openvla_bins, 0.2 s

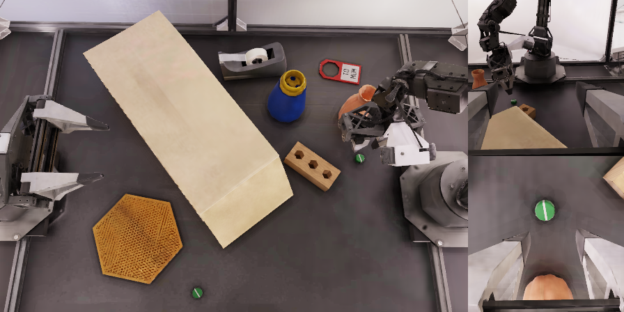R 274 -29 748, 1 49 87, -99 11 -5, 37. L -184 -7 479, 100 0 -5, -2 96 -29, 61. Camera 773, 1 -30 -95

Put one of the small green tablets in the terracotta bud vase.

128 128 128 128 128 128 150 128 128 128 128 128 128 255
